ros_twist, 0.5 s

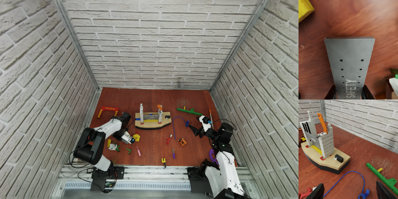R 265 -248 206, 75 62 -24, 65 -75 11, 76. L 232 261 24, 2 18 -98, -88 47 7, 36. Camera -107 56 915, 62 -1 -79, 1 -100 2

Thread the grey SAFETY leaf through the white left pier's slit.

right_twist: {linear: {x: -0.042, y: 0.113, z: 0.002}, angular: {x: -0.85, y: -0.57, z: 0.42}}
right_gripper: {position: 0.024}
left_twist: {linear: {x: 0.013, y: -0.115, z: 0.096}, angular: {x: -0.44, y: -0.04, z: 1.03}}
left_gripper: {position: 0.000}
